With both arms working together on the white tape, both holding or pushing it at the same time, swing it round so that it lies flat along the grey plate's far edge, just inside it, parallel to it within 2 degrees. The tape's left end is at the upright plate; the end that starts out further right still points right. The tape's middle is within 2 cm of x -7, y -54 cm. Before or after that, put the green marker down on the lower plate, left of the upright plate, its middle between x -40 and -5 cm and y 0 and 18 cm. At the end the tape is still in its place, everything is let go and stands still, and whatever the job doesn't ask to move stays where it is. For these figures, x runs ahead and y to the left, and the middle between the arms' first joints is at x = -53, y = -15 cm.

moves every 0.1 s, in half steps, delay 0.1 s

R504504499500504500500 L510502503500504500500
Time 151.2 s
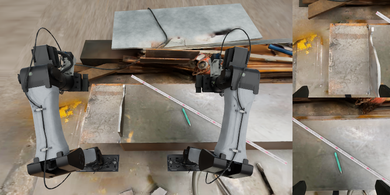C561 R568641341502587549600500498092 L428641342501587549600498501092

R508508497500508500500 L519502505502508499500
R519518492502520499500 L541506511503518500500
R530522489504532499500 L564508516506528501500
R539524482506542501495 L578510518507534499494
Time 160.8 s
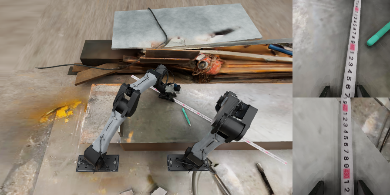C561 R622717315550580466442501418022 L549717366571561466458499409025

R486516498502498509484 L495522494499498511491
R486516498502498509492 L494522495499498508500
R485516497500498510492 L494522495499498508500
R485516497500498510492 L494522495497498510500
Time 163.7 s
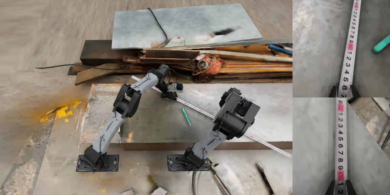C561 R628715322548581466449494414015 L552716368571564471465496406018

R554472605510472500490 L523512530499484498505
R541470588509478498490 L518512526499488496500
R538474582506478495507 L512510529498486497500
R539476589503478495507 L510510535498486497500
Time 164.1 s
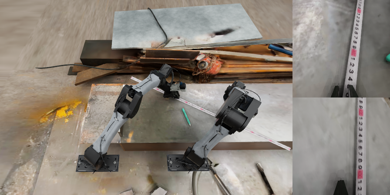C561 R634715334549583473458496409001 L556716370573564475471496404014

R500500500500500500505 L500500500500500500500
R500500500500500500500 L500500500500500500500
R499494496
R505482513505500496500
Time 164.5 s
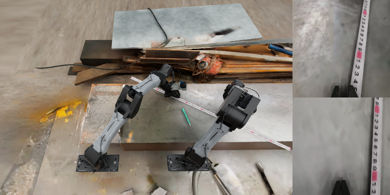C561 R635717336549583473461493408003 L556716370573564476473495404014

R505482513505500496500
R507478512505500496500 L498498501502502499514
R507474512505500496500 L498494501
R506466511505502496506 L497484502502502499496
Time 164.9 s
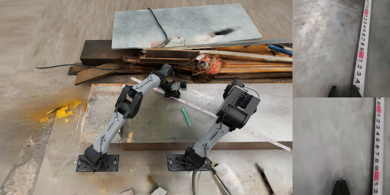C561 R635717336549583473461493408003 L556716371573564476473495404026

R507456512506502495506 L495474504503502498491
R505450509508504494518 L485464510505504496508
R506442508511504491516 L474456518506506495512
R504438505514506489526 L460454526509510493516
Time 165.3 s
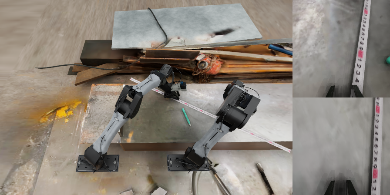C561 R633717334546584471461490408023 L554717368570566473472490405029

R499436496515508486519 L450452537513510490511
R490446480515512486519 L443460547515510486508
R487460470512514486511 L442468553515510483500
R492466481510512487505 L461468548514508482500
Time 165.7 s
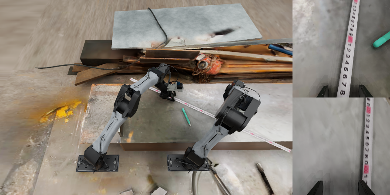C561 R630714330546584472458492409052 L546717368566569469467489406042

R499474486512510486500 L476478541514508482500
R503476490512510483500 L486486531511508481500
R501476489510510484500 L490488526509506483500
R508476497510508484500 L490494526506504482500
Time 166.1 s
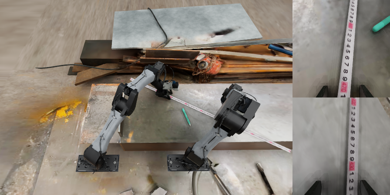C561 R628717327546584471455494411052 L543717371566569470464494407042

R511476501510508484500 L488500524503502485500
R511482501507506487500 L490504523502500486500
R510484500506506488500 L490506523500498487500
R508488501505504491500 L490512520499498488500
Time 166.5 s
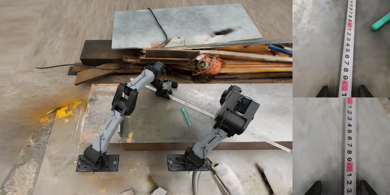C561 R628717327548583472453498412052 L542717371567568470462496408042

R506494501504504492500 L489516519498498491500
R504496499503504495500 L489518519499498493500
R502498499503502495500 L489520519499498493500
R502498499 L489522519499498493500
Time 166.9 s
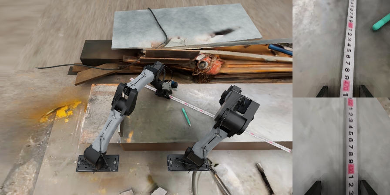C561 R629717327550582473453500412052 L543717372568567470462497408042

L488522517498498494500
L487522515498498494500
L487520515498498494500
L487520515498498494500
